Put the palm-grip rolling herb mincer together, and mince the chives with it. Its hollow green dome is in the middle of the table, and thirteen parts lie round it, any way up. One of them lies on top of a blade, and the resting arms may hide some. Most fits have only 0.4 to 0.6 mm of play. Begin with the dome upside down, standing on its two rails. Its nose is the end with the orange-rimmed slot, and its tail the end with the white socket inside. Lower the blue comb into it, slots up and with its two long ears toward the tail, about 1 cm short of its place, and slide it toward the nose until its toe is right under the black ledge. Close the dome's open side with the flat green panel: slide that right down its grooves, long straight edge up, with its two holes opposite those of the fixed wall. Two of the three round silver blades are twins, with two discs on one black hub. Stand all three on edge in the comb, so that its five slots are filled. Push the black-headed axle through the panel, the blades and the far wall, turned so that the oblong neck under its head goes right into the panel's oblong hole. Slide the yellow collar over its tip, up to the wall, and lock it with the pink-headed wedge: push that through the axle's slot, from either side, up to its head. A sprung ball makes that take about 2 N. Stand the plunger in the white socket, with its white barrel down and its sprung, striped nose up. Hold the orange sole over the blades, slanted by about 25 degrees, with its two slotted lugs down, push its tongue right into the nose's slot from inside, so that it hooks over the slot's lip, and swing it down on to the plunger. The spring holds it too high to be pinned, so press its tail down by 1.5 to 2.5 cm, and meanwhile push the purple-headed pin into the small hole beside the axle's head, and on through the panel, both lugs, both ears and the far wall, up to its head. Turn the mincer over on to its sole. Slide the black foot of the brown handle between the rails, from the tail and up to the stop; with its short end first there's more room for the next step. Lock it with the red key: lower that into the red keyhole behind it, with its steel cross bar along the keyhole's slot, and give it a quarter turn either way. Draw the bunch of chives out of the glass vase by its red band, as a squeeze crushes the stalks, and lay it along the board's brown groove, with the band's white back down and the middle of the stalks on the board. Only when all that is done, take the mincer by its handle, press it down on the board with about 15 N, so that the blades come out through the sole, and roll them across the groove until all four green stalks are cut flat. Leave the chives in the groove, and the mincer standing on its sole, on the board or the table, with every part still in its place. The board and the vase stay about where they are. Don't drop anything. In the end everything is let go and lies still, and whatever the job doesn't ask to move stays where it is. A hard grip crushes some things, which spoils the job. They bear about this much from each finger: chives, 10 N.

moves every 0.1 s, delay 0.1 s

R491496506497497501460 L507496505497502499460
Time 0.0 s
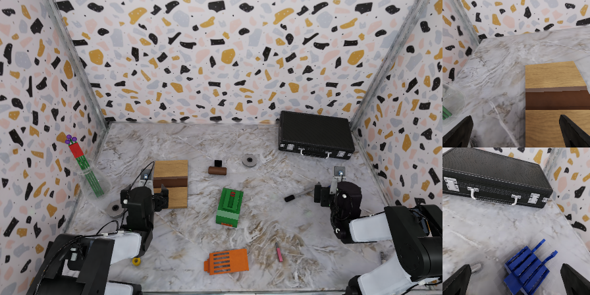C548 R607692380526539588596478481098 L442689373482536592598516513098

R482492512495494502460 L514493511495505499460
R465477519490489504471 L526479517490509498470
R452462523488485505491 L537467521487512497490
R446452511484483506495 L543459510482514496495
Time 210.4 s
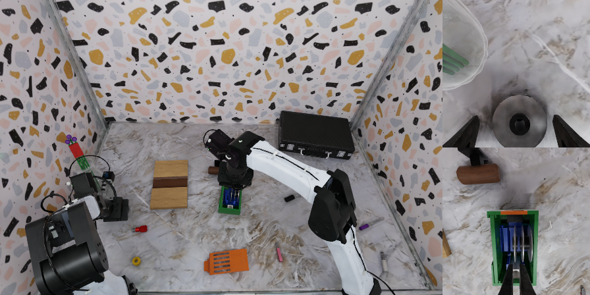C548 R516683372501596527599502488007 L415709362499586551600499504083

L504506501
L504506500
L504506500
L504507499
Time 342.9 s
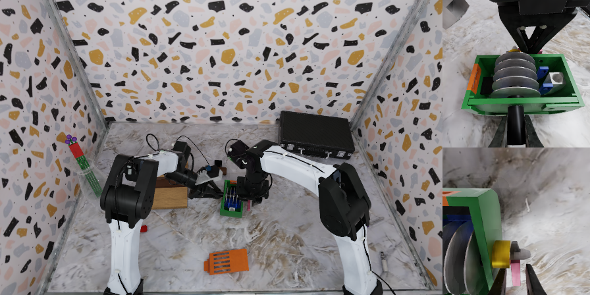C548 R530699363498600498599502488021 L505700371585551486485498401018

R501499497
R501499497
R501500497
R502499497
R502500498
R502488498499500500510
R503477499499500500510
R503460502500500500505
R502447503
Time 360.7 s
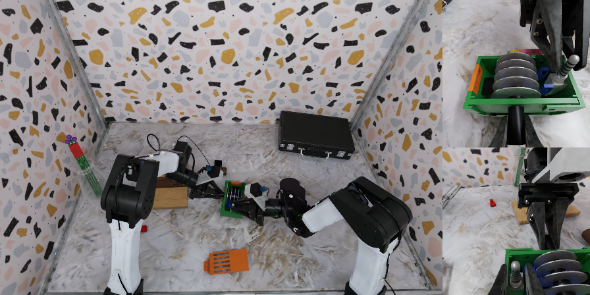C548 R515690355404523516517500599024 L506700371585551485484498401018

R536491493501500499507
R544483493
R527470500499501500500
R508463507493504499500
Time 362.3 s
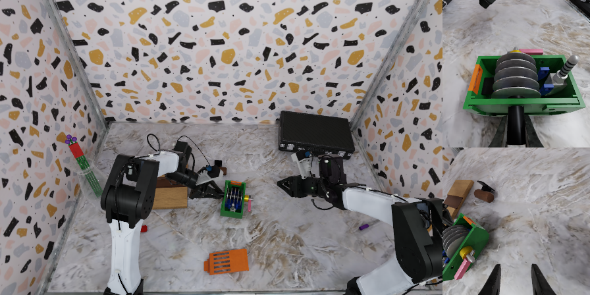C548 R563690379445564554583544534033 L506700371585551485484498401018

R560499499479535495500
R561497494479535495500
R561496488480535494500
R561495484480535494500
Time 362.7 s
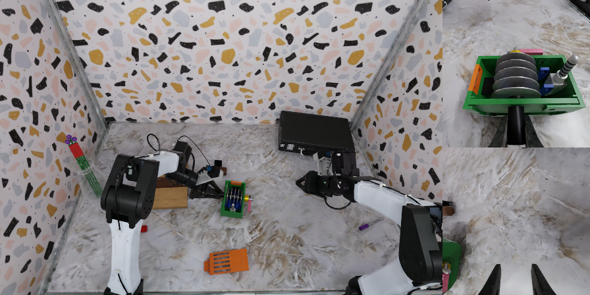C548 R579691379464576554590544498033 L506700371585551485484498401018

R560493477480535493500
R560492472481535493500
R558489467481535493500
R556487462481534492500
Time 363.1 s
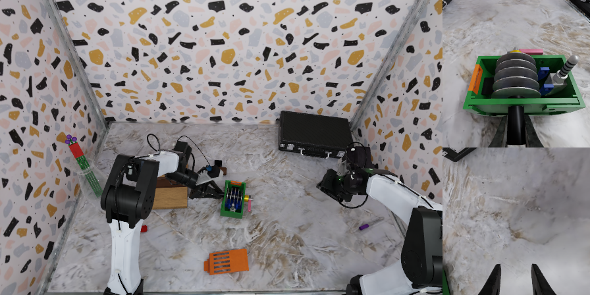C548 R597691373486587546584535459033 L506700371585551485484498401018

R554484458482534492500
R552482453482533491500
R549481448482533490500
R546479445481533490500
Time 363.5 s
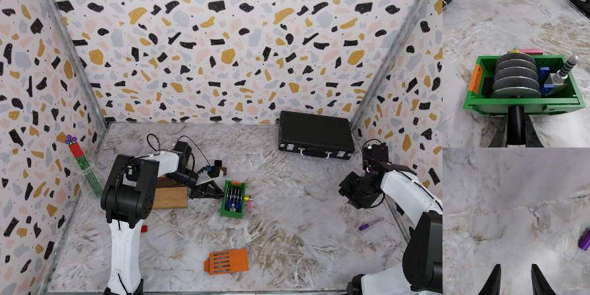C548 R613688362505595532566520428033 L506700371585551485484498401018

R539497448483529490500
R534514452485526491500
R521527464489517493500
R511532475492510495500
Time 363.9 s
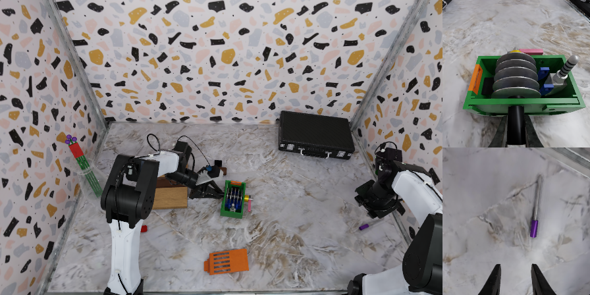C548 R624689349518597514544504410033 L506700371585551485484498401018

R507520489497504495500
R507509497499502496500
R507501499500501496500
R506499498499501496500
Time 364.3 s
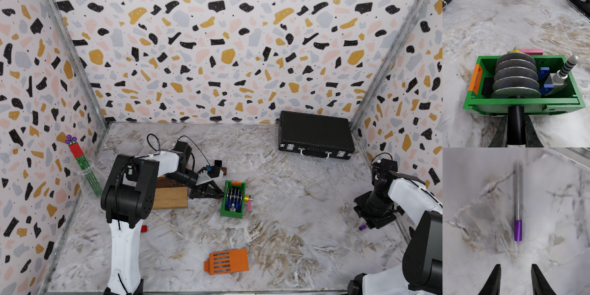C548 R625696345520598509539501408033 L506700371585551485484498401018

R505500496498501497500
R504500494497500497500
R503500494498500498500
R502500495
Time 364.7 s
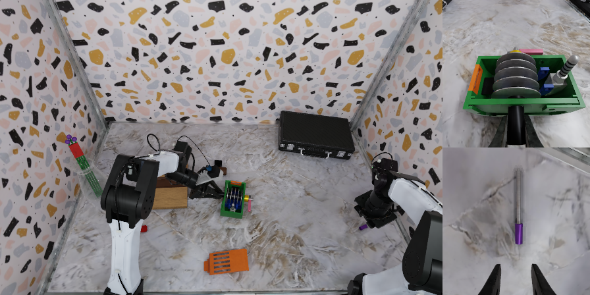C548 R626696346522597509539500408033 L506700371585551485484498401018

R501500496
R500500498
hold
hold
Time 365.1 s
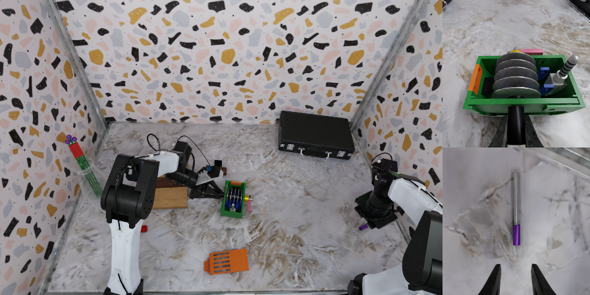C548 R626696345523597509538499408033 L506700371585551485484498401018

hold
R501506500
R502512500500499500500
R503520500
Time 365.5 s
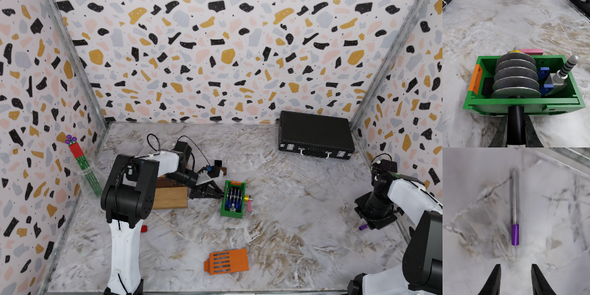C548 R626697344523597508539498408033 L506700371585551485484498401018

R504523503501498501500
R504523505
R503515507
R502512509503498501500
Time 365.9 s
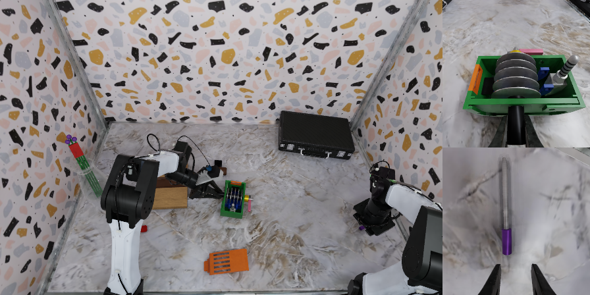C548 R627704342523597506539497408033 L506700371585551485484498401018

R501511509503499501500
R501513506
R500513505
R500510505
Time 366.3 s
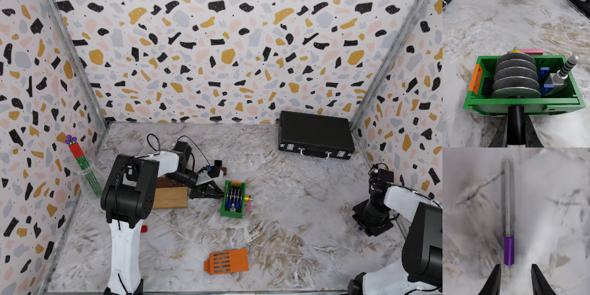C548 R628706343523597507539498408033 L506700371585551485484498401018

R500509506
R500510506
R499511505
R499509503
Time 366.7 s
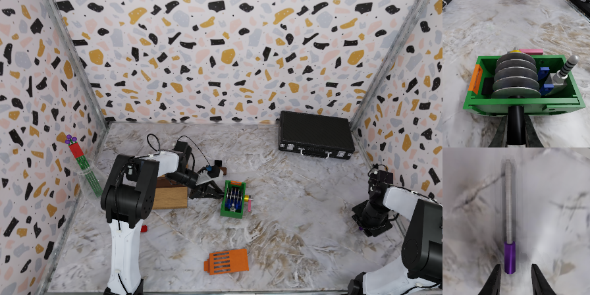C548 R629709344523597508539498408033 L506700371585551485484498401018

R498506503
R498504504
R497504503
R497504503
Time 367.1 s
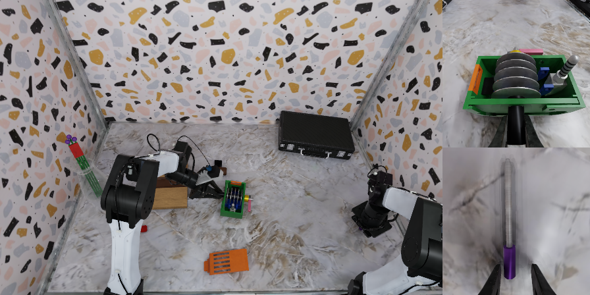C548 R629709344524597508539498408033 L506700371585551485484498401018

R497504502
R497503502
R498502502
R499501501
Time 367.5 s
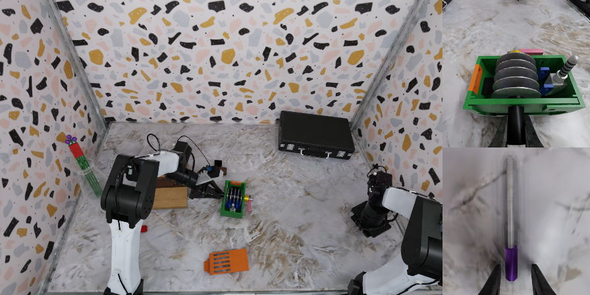C548 R628710345522597508540499408033 L506700371585551485484498401018

hold
hold
hold
hold
